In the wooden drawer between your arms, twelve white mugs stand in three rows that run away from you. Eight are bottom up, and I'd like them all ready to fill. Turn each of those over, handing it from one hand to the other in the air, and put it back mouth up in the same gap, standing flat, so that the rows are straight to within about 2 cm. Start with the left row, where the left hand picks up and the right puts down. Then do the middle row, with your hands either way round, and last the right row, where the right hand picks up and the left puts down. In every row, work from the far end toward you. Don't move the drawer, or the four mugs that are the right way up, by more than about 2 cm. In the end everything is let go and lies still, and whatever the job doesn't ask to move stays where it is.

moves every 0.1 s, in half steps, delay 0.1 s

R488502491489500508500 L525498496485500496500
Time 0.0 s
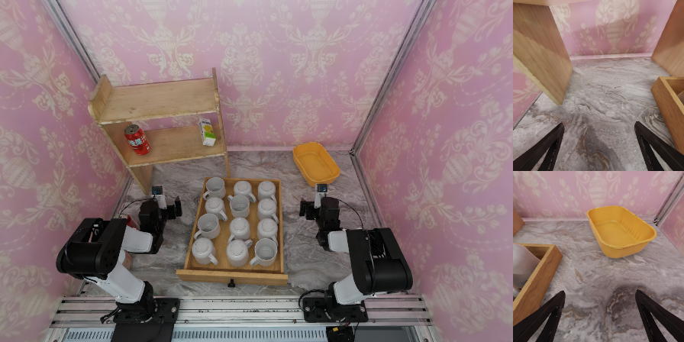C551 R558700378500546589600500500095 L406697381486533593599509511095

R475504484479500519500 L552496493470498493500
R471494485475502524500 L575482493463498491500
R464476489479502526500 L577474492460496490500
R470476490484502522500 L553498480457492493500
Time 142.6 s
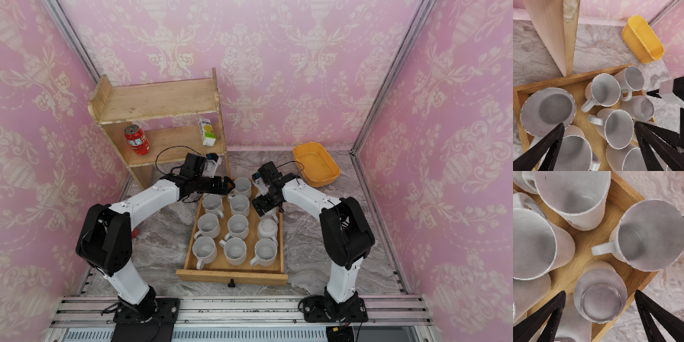C551 R510700370482594530582497557094 L469682387551570549586463464094

R498534501500502503500
R498524501
R497512502
R498504501
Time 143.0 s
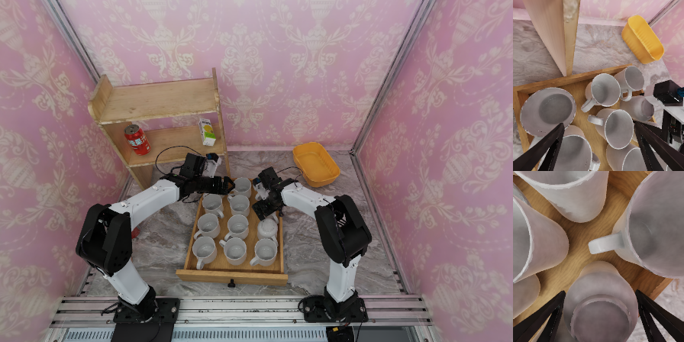C551 R511706369483594529582497557094 L469682387551570549586463464094

hold
hold
hold
hold
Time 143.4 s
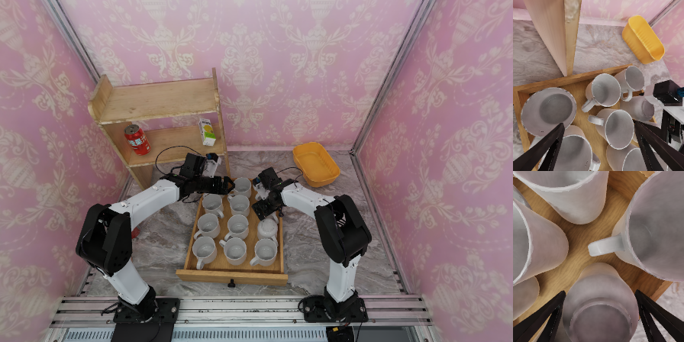C551 R510706370482594530582497557094 L469682387551570549586463464094

R502502499497502500468
R500500500498502501468
R500498500500502500482
R500500500500502500490
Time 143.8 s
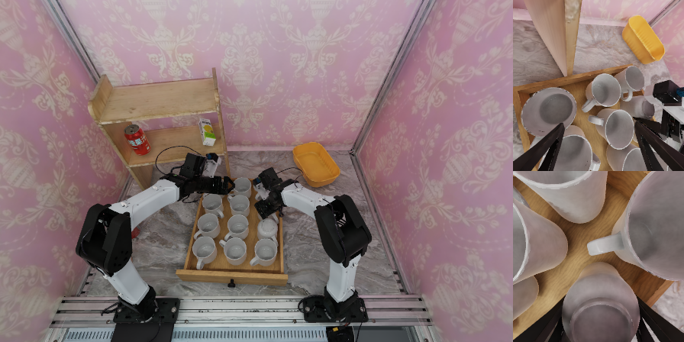C551 R511706370482594530582497557073 L469682387551570549586463465094

R500500500500502500490
R500500500500502500489
R501470492496500498490 L500502487490498493500
R502442483495500496490 L502502473482496486500
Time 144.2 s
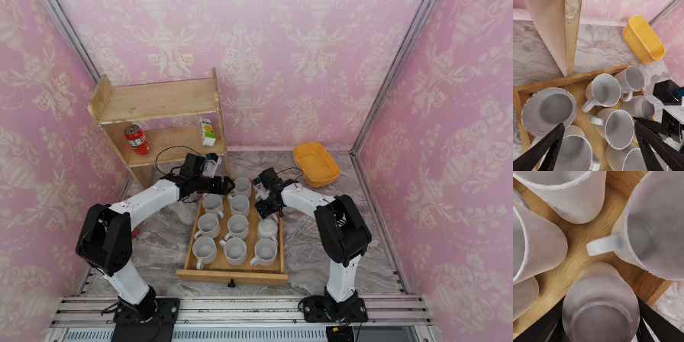C551 R511706370483594530583497556073 L469682387551570549586463465094

R501442484 L502502473482498486500
R498416491 L502498466480498483500
R495394494504498502490 L501490462479498479500
R495400496507498502490 L499490466481498482500
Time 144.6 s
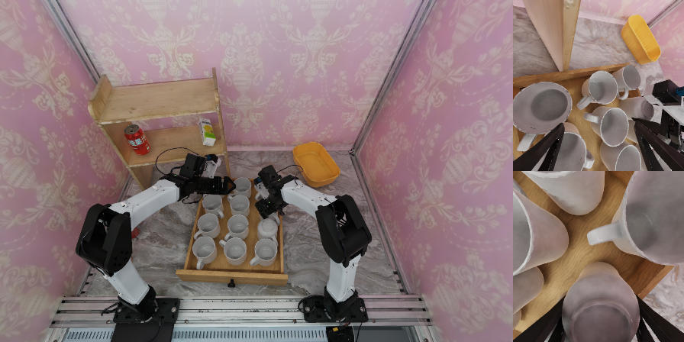C551 R512703367486596524583499555073 L470683385554571546584456469094

R488390504512498509490 L499480466483498480500
R482388509512498513490 L502472466485498476500
R475382514514498515490 L502468463485498476500
R472372513516502531490 L505466456481496472500
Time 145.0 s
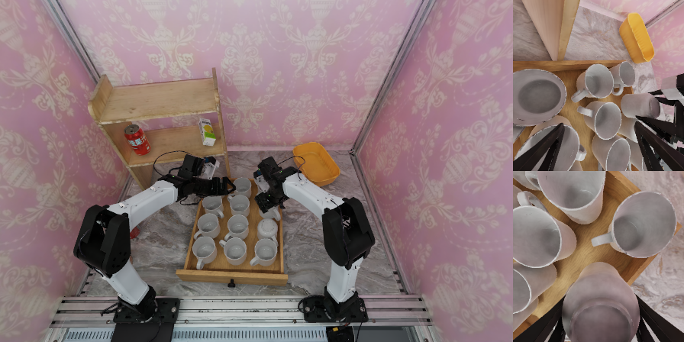C551 R511692368485596525584499555073 L470683382559570541581447475094

R473374511513508543490 L508462454477496467500
R478390501508512554490 L511456454477496463500
R478402504509514558490 L514448459477496460500
R472412503511514564490 L516446458477496460500
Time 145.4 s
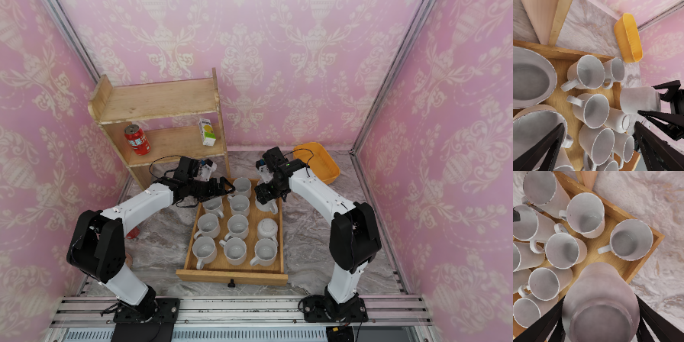C551 R509679370470591528587514548073 L472679376567565535572432486094

R467418500511514564490 L516446455476496458500
R463420501511512567490 L515448454476496458500
R462414506515512569490 L515448454474496459500
R463412508518512570490 L515446454474498459500
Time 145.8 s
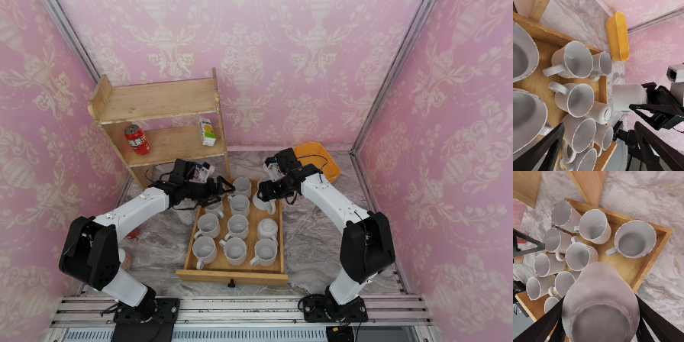C551 R508677368454584530586534538073 L474676371575558531562421497094

R463408508518512570490 L513444455474498459500
R463406508520512570490 L517444452474500459500
R463404508522510571490 L520444450474502459500
R468400507522510571490 L521444451474502459500
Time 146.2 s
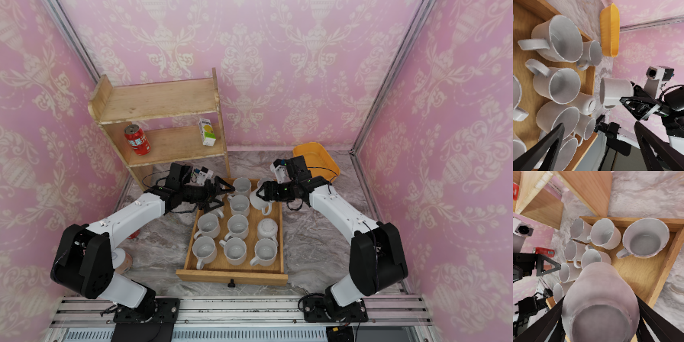C551 R506674367436568536577559525073 L476671364584547525546412512094

R468396507523510570490 L519444453473502461500
R472390506526510571490 L518442454474502462500
R472388503526510571490 L517442457475502464500
R474384499526508571490 L519444455476504465500
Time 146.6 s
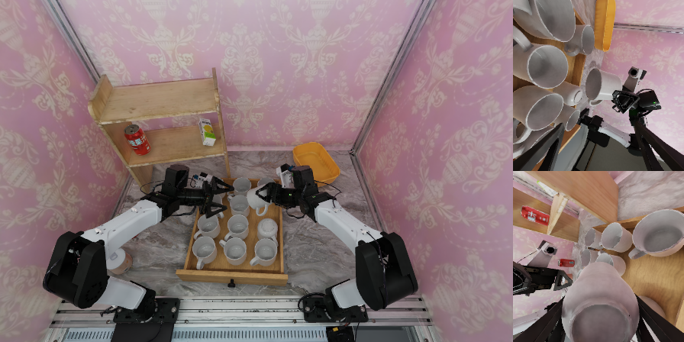C551 R504672366426553541563576516073 L478667360590538522532409525094

R472380496529508571490 L520446457477504467500
R478386497528510569490 L519450463480506470500
R482392499526514568490 L519450465483506470500
R484386495528514569490 L520464477485504476500
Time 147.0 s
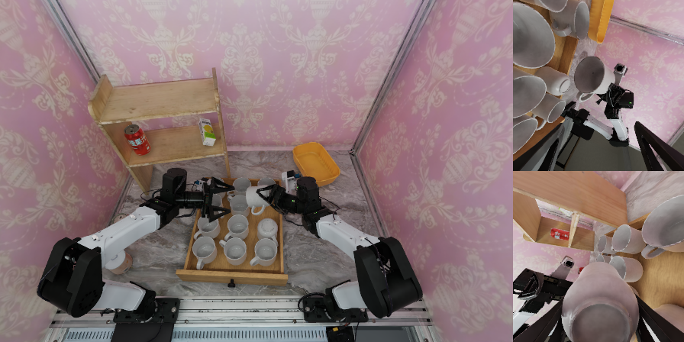C551 R504670365420534549543590508073 L481662356594528519520409537094

R486382491530514570490 L521476481485504481500
R487394492528512557490 L517478490493504488500
R489410496525508543490 L514480495498504491500
R492422496524506532490 L509486498501504494500
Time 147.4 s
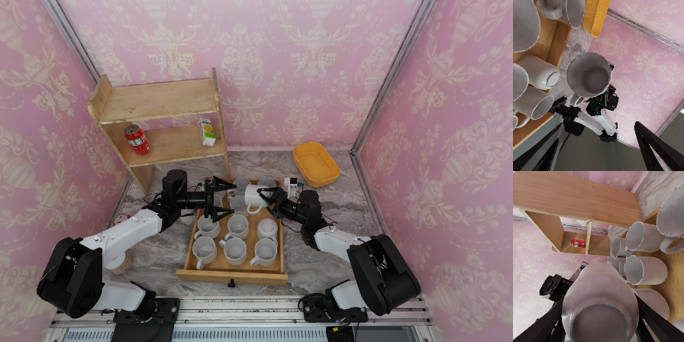C551 R502666363418514556518598503073 L483659355596522518512411544094

R491434494522504526490 L508486501504504495500
R491446492520502520490 L508482501506504495500
R490452490519502518490 L508478501508504494500
R493452490520502517490 L508474501509504496500
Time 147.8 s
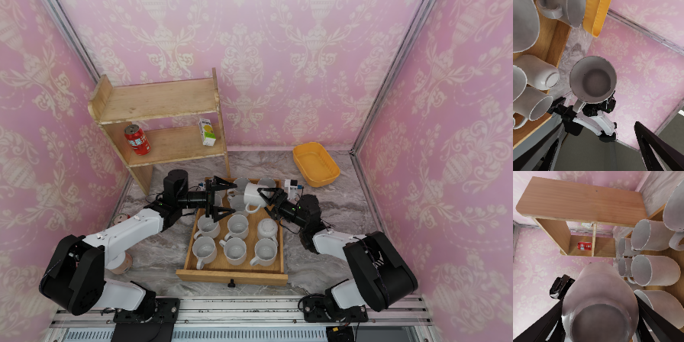C551 R502666363419509557512599501073 L484660355596522518512411544094

R492448493522502516490 L508476501509504496500
R495442496524500512490 L507478500508504497500
R496438498526500511490 L506482498508504497500
R495438496526500511490 L506482498506504498500
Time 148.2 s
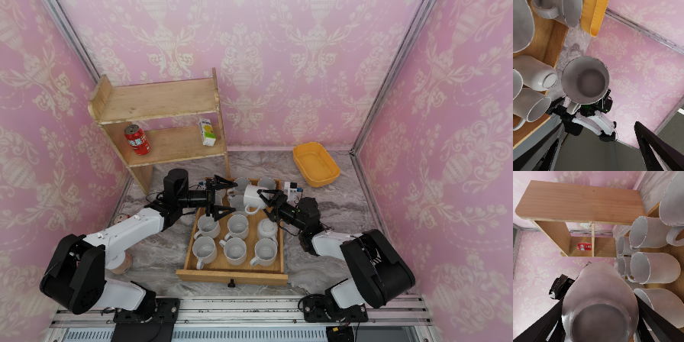C551 R501667362419509558510599499073 L484659356596521518511411544094

R495438496526500511490 L505482496506504498500
R495442496524500509490 L505484496505504496500
R496448498522500509490 L502492496
R499458498518500507490 L501496494
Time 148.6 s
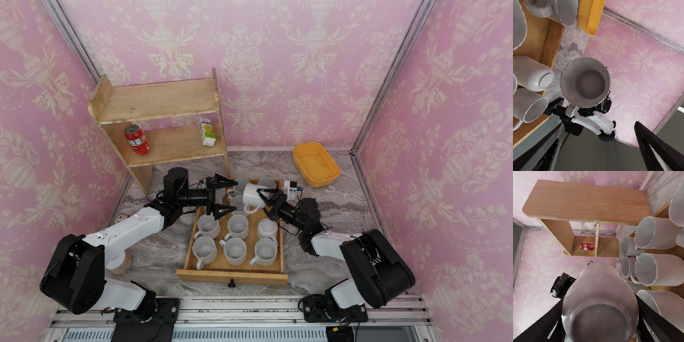C551 R501664362419505558508600503073 L485657356596520518511410542094

R500466500514500505490 L500498497
R500476500510500503490 L500498497
R500488500
R500496503
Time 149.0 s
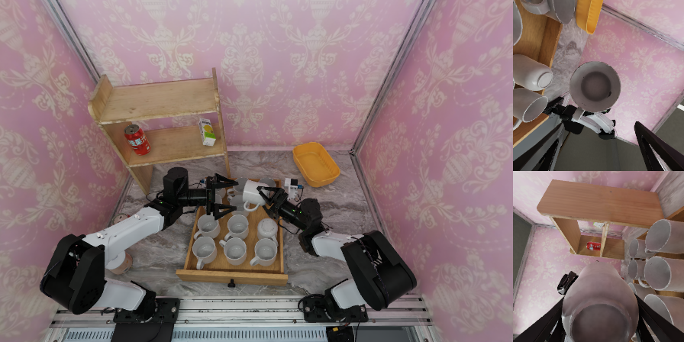C551 R501660361419498558505599510073 L485657356597519517510409541094

hold
hold
hold
R500504500
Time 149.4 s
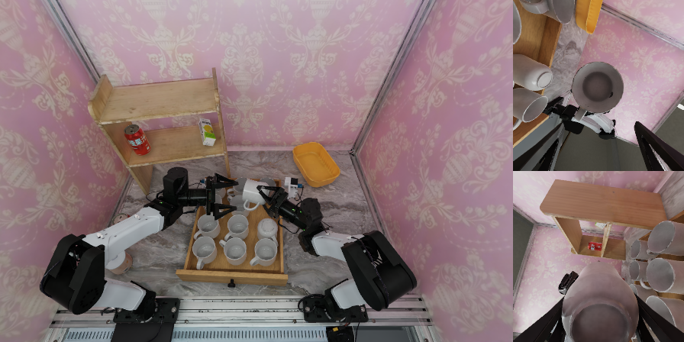C551 R501659362419498558505599511073 L485656356597519517510409541094

R500506500
R500506500
R500506500 L515510506501498504500
R500506500 L531518514502498509500
R500506500 L550522530502496506500
R500506500 L558524546501494504500
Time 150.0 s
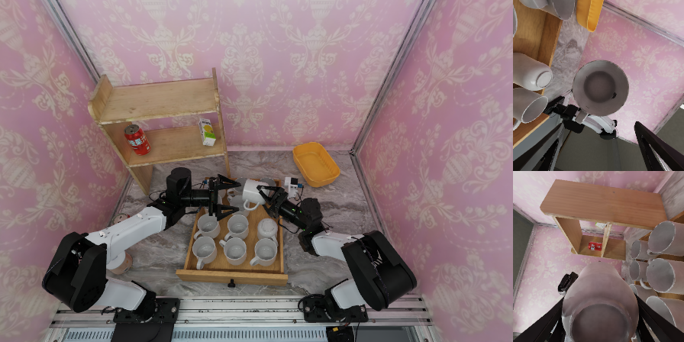C551 R501659362419498558505599511073 L490658356597520515513410541094

R500504500 L554526552502494503500
R500504500 L549520551501494502500
L536510541503494500500
L526504531503494500500
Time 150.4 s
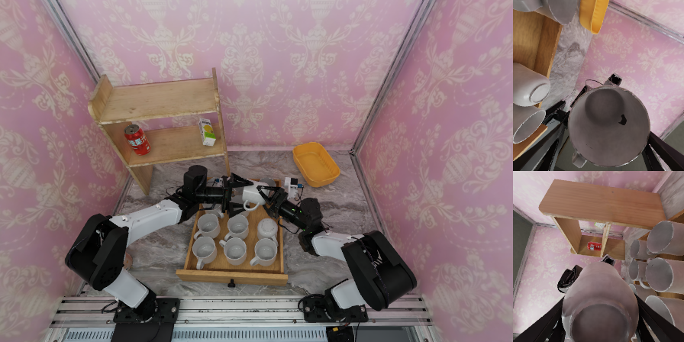C551 R501659362419498558505599510073 L497663361596522514515410542094

L514500522503494500500
L506498518503494500500
L502498516500494500500
L501500514
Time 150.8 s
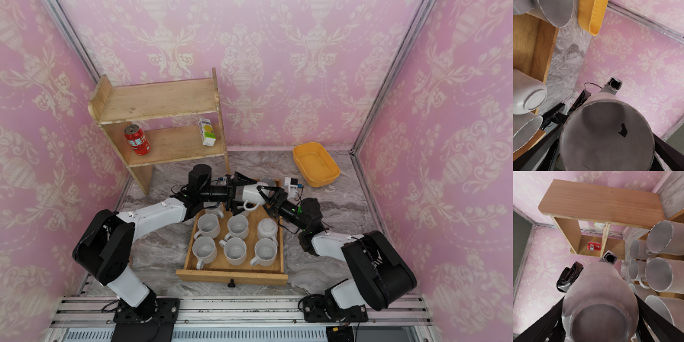C551 R501660362419499558506599510073 L499664362596522514515410541094

L501500514
L501500514
L501500512500496500468
L499500508500496500468
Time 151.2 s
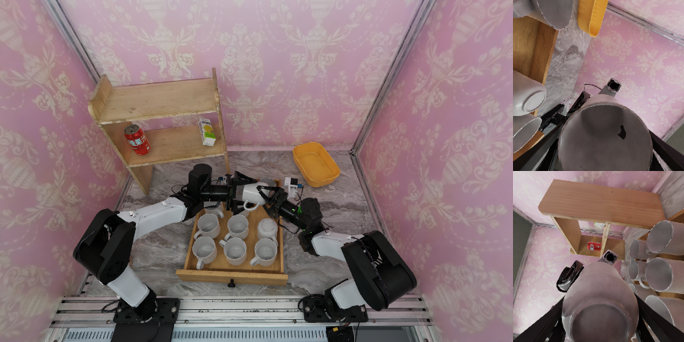C551 R501660362419499558506599510073 L500664363596522516514410541080

L498500504500498500483
L498502501500498500489
L498502501500498500489
L498502501500500500489
R501498502500500500522
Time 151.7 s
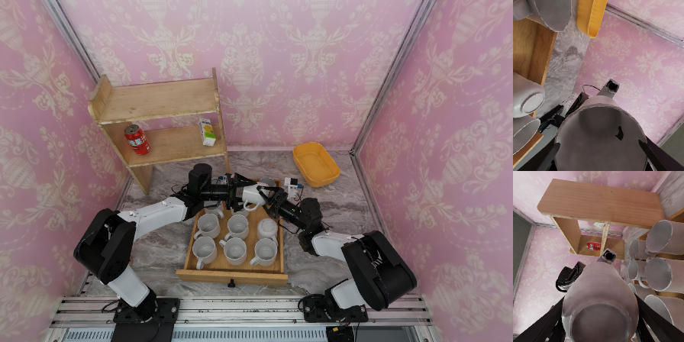C551 R501660362419499558506599510073 L500663364596522516514410541074

R503498500500500500522
R516500491500496500516 L492494496
R527508479493492498500 L484480489504504499490
R552518473492492496500 L472494489501504504490
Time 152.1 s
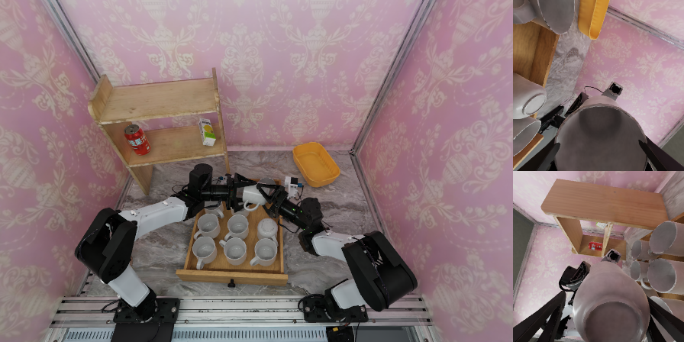C551 R501658361418497557505599512093 L500664364596523516514410542074

R570530470488494494500 L460508493500502510490
R571542471488494487500 L456520501504500522490
R561554468485492481500 L460526503509500528490
R545558471483488475500 L481522495518508537490
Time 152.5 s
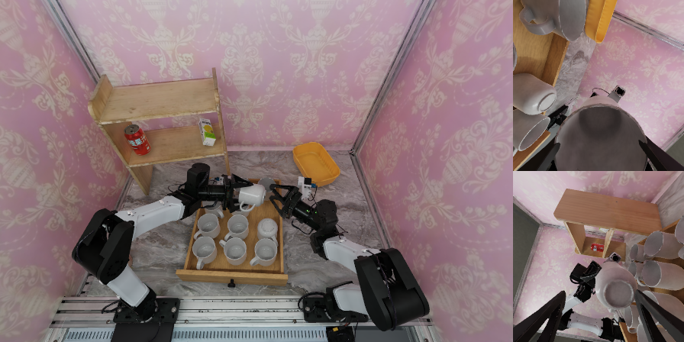C551 R513655359419496559506599515094 L495668365594530517520412544074

R538562474481488472500 L498514494525516539490
R531568471479488469500 L508502497530520543490
R528568471479486469500 L509510496529520545490
R527566469480486467500 L510520493526522551490
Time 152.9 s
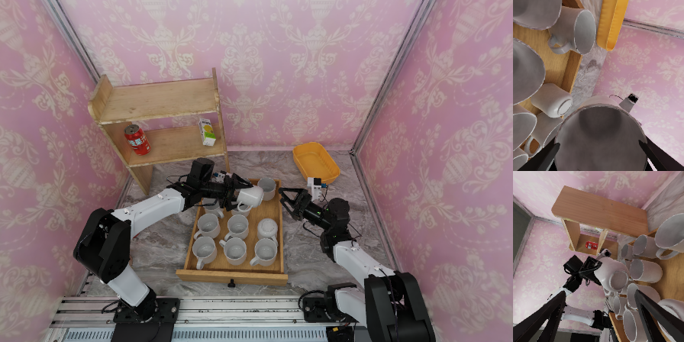C551 R521657356418506557519597518094 L495670367586547517541414532074

R526568468479486466500 L507524492524520552490
R523568465479486466500 L505522496525520553490
R523566460479486466500 L504518495525520553490
R524566459479486466500 L505516496525520553490
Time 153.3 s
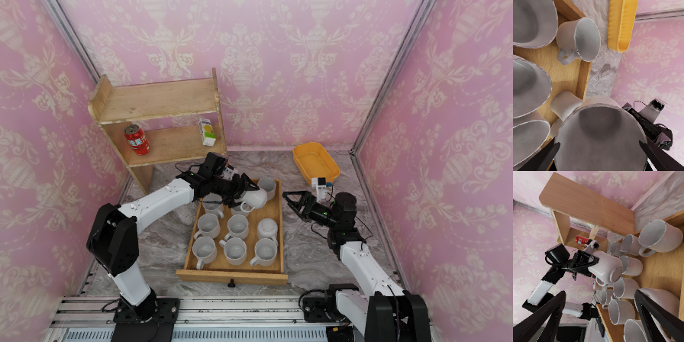C551 R525660354419518555533593519094 L497673368575564517561423520074

R525566456479486466500 L503514498523520553490
R525568456476486465500 L502514499523520553490
R525570456476488465500 L500514500521520554490
R526566455476486465500 L500514500522518556490
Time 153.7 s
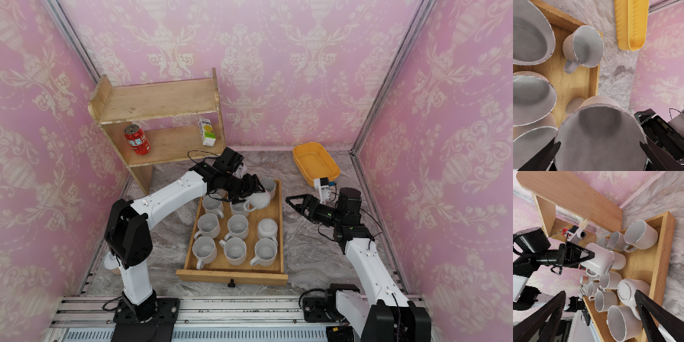C551 R529663352421532553548585521094 L501675369559578520579439505074

R529564453476488465500 L499514498522518556490
R531562454476488465500 L496514498522518556490
R531560451475486464500 L493514500522518556490
R531558451473486465500 L492514503524518555490
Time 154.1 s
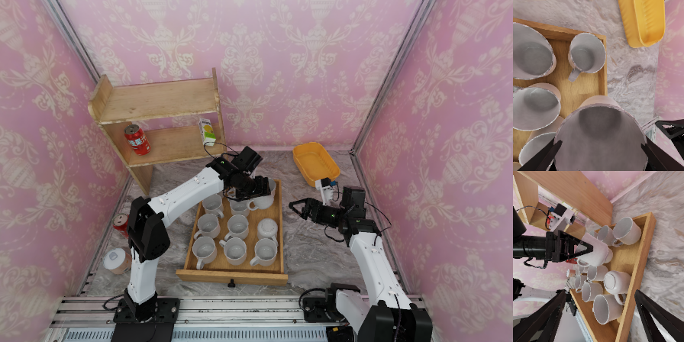C551 R533667349426546550562575523094 L505676370541588525591460491074

R533554450473486465500 L491514504525516556490
R533550447473486468500 L492514503525516553490
R532548446473486468500 L495514504524516552490
R529546448473486471500 L495514504520512540490
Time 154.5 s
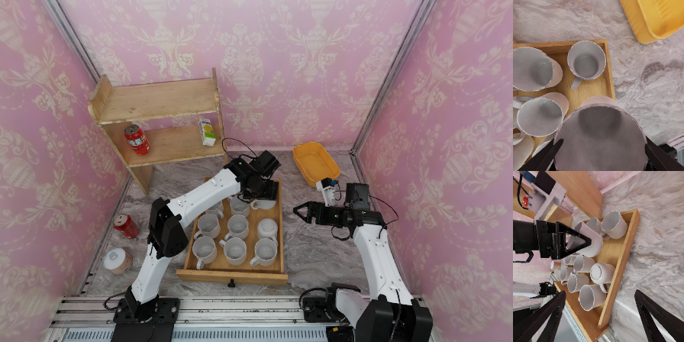C551 R540670347435561545576560527094 L509679372521591535597486478074

R523542450472488476500 L495510504516510531490
R519540453474490482500 L491506504513506523490
R515536456473494488500 L492498506512504519490
R510534460474494492500 L492500506510502513490
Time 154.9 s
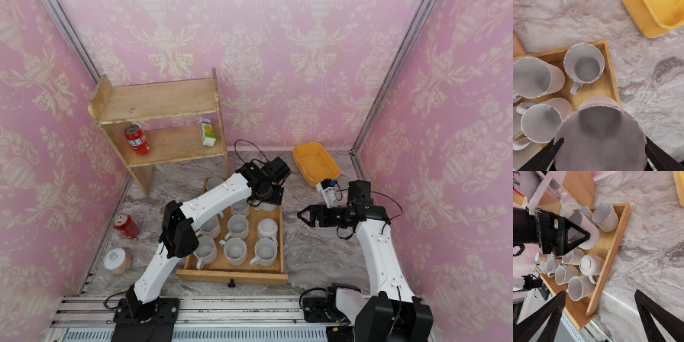C551 R543672344442570542582550530094 L511682373514590540597497474074

R506532465475496494500 L491504502506502511490
R506532468475496494500 L491508502503500508490
R504532469476496495500 L492514503503500508490
R501528469476498498500 L491514502503500508490
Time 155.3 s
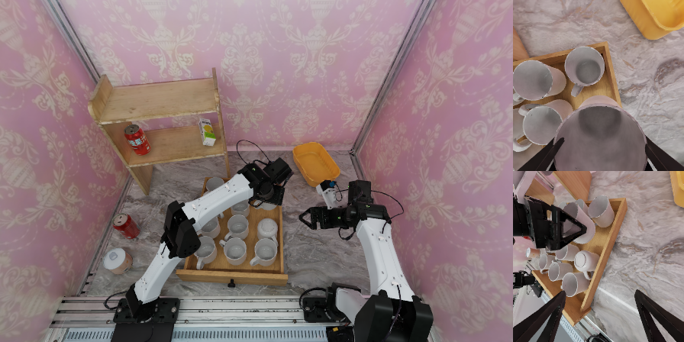C551 R545673344445573540584545531094 L512682373513590542597498474074

R499526468476498501500 L490512500503500508490
R496524468475500504500 L492508499500500507490
R494522469476500505500 L492502499502500506490
R494522469476500505500 L492500499502502506490
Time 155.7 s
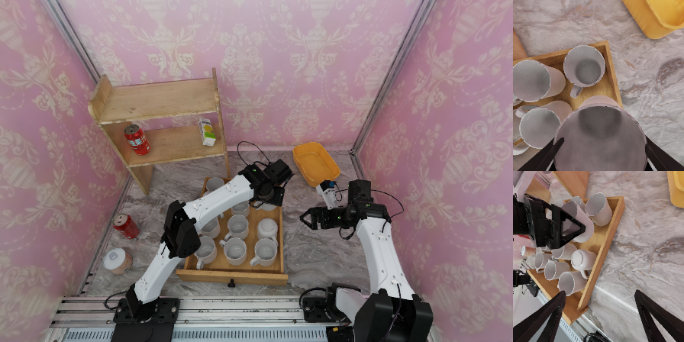C551 R546674344447575540585543531094 L512684373512590542597499474074

R493522468476500505500 L492498499502502506490
R493518470479500506500 L492498499
R495514476484500505500 L493500498
R495510481488500504500 L493500498
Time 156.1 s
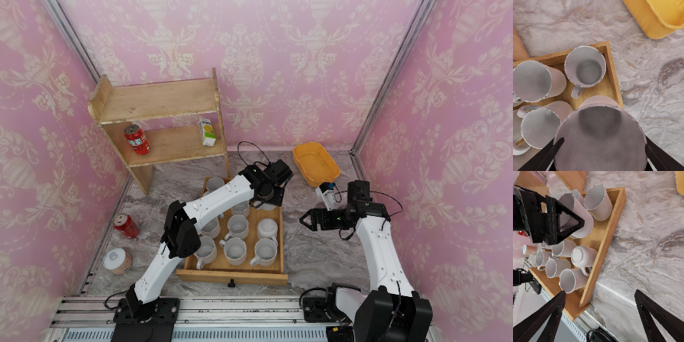C551 R545675342446577535584546529094 L511684374512590543597500474074

R496506488492500503500 L495500496
R498502494 L495500496
L495500496
L498500497
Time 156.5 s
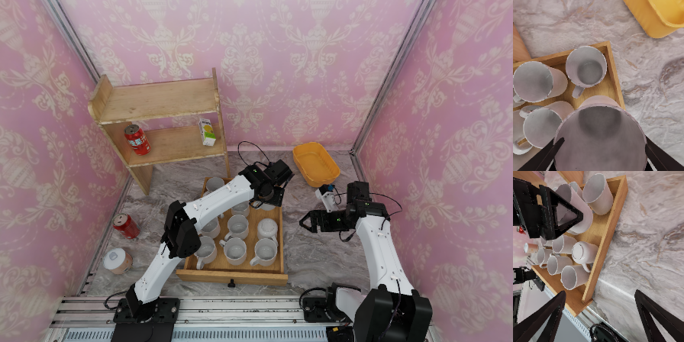C551 R545676340446578532584548526094 L511684374511590543596501474074

hold
hold
hold
L510506507505500496490
